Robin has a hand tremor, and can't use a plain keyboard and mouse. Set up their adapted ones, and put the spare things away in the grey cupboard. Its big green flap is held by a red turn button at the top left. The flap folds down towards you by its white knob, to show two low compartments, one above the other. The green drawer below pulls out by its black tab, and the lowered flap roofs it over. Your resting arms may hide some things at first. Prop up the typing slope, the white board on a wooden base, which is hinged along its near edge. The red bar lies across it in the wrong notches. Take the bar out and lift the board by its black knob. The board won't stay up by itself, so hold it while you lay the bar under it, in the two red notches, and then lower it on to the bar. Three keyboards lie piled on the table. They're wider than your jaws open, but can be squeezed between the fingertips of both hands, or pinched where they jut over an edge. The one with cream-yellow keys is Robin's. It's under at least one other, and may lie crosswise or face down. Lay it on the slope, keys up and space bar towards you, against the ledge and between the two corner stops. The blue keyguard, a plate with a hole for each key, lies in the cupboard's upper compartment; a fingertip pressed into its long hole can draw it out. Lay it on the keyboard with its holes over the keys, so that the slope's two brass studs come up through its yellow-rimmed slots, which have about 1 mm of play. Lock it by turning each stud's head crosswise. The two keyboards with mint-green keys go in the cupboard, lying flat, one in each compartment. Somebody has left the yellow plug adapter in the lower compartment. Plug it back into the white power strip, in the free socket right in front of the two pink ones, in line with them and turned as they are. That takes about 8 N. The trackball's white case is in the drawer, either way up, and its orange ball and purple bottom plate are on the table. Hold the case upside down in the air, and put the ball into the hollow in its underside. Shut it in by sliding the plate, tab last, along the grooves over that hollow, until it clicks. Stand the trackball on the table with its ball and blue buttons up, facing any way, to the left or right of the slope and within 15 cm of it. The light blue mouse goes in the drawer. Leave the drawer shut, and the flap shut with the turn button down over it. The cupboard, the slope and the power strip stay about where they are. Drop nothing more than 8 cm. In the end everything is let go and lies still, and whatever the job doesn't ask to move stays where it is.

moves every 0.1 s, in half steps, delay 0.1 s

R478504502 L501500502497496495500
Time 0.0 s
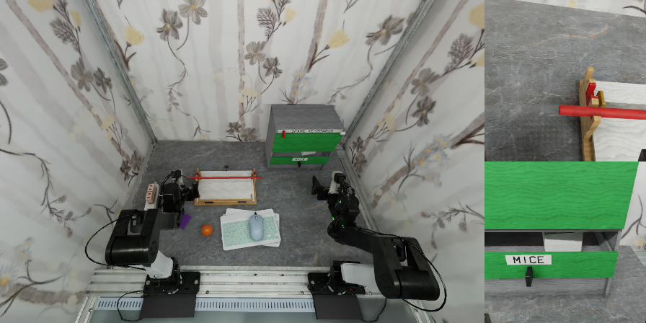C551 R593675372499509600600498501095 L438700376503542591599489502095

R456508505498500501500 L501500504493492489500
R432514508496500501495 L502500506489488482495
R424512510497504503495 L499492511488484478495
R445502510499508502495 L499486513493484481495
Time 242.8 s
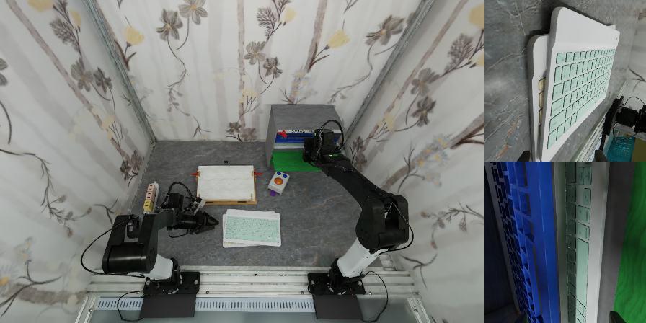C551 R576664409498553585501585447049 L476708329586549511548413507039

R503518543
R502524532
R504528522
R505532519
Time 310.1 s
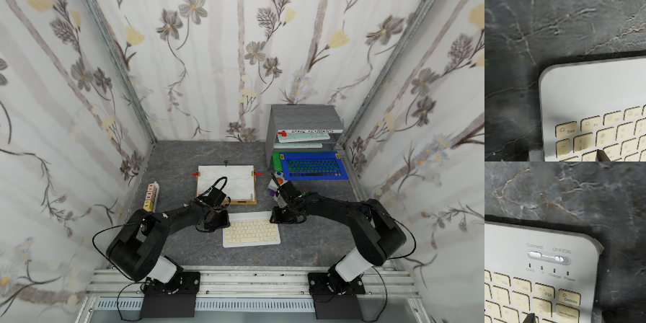C551 R540717337466594504594533512040 L485717331534593511594465505041

R484498508503502505500 L521498509503500497500
R480494511504502507500 L522494513502502493500
R476492512504500509500 L524492514504502491500
R474490513505500511500 L526490514503504489500
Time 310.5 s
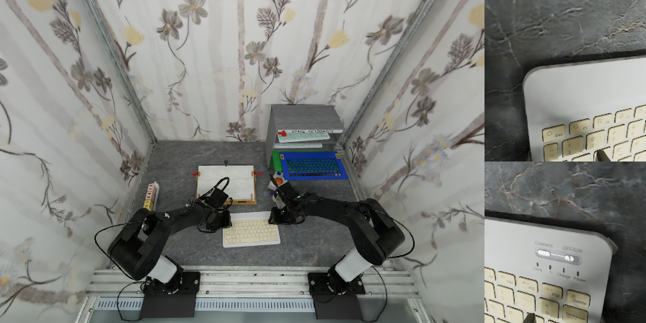C551 R539718337465594504593534513040 L486718331535593512593465505041

R471488514504500514500 L529488517505504488500
R465486515504500515500 L536484519506504484500
R462476514511498518500 L538474519512504484500
R460466513518498520500 L542464518520506482500
R457456511525498522500 L544454517526506483500
R455446510529496523500 L546444517530506480500
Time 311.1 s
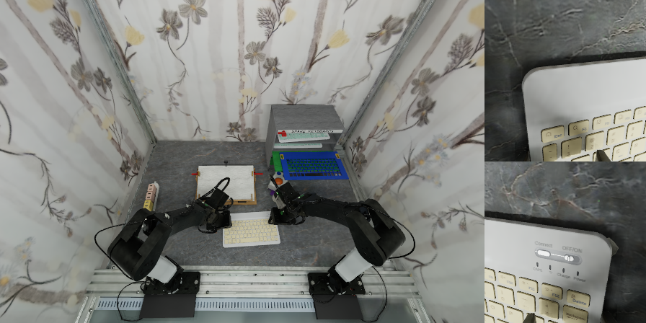C551 R539718337465594505593534513040 L486718331534593514594465504041

R452438515531496525500 L549434520533506477500
R450432523534498528500 L552428526537506476500
R447430528534498528500 L555426529537506474500
R444430529534496528500 L556426531534508472500
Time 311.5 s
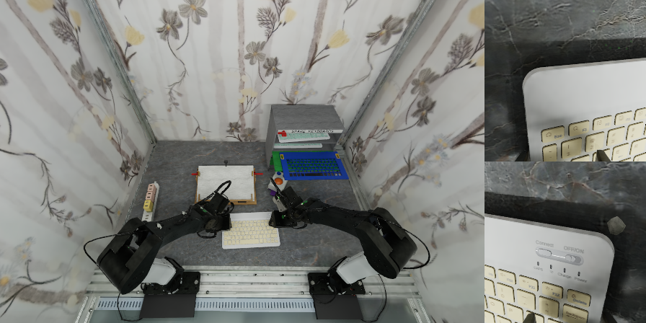C551 R539715334464593512593533517040 L486715330532592522594467500041

R434432538530496529500 L546432542530508473500
R425436545527498530500 L537436548526510473500
R417440553522498529500 L529442556522512474500
R411442561520498530500 L523446564520514472500
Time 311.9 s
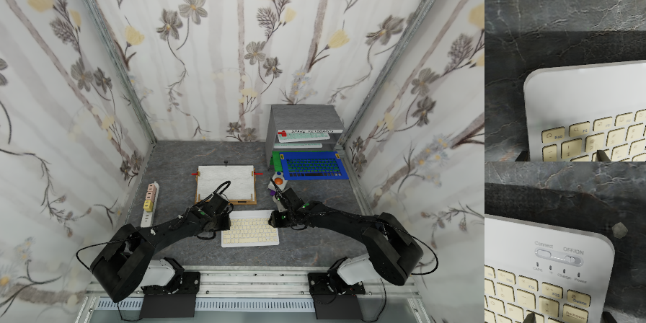C551 R538712335464591519593533519040 L485712331531591528595468499041

R406442568518500528500 L524446566518518473500
R409444570515502527500 L524448566516520473500
R410444567515502525500 L524448566514522476500
R412446565515502525500 L525450564512524476500
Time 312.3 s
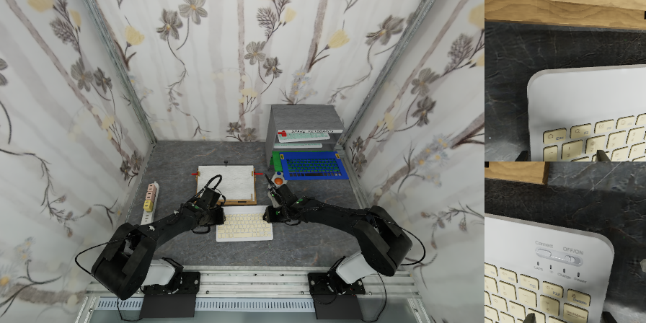C551 R532711341463590520592534518040 L479712338531590529594467500041

R413446562512500524500 L525450562512524476500
R412446558512500524500 L524452558510524475500
R412446558512500524500 L521454556510526475500
R411448554512500524500 L521456555508526475500
